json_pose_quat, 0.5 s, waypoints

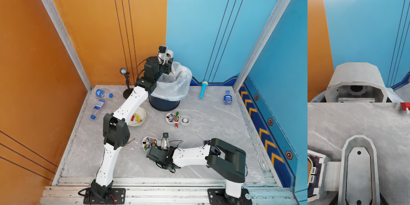R 242 0 16, 69 -1 -72, 0 -100 1, 42. L 605 -12 380, 89 -46 2, -46 -89 -1, 54. Camera -123 51 882, 63 1 -77, 1 -100 -1
{"right": {"position": [0.242, 0.000, 0.016], "rotation": [0.006, 0.927, 0.000, 0.374], "gripper": 0.042}, "left": {"position": [0.605, -0.012, 0.380], "rotation": [0.167, 0.679, -0.167, 0.696], "gripper": 0.054}}

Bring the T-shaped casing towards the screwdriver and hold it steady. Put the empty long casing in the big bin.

{"right": {"position": [0.231, -0.015, -0.009], "rotation": [0.047, 0.939, 0.036, 0.339], "gripper": 0.000}, "left": {"position": [0.635, -0.017, 0.353], "rotation": [0.165, 0.682, -0.162, 0.694], "gripper": 0.013}}
